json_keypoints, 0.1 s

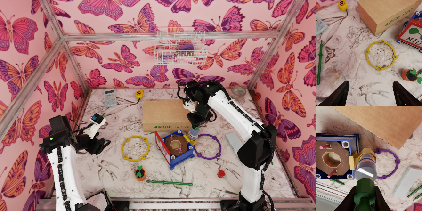R 320 -111 186, 3 2 -100, 48 -88 0, 29. L 237 311 219, 55 -41 -73, -58 -82 2, 68. Camera -128 62 880, 64 1 -77, 0 -100 -1
{"right": {"points": [316.7, -113.2, 305.8, 308.4, -90.0, 185.9, 331.7, -132.8, 185.9]}, "left": {"points": [171.3, 359.9, 307.1, 211.6, 275.1, 220.3, 262.6, 347.3, 218.4]}}

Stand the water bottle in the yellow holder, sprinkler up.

{"right": {"points": [322.0, -111.8, 274.2, 321.2, -99.5, 154.5, 330.6, -117.2, 154.3]}, "left": {"points": [179.8, 390.3, 310.7, 219.8, 311.0, 218.7, 268.0, 385.1, 218.2]}}
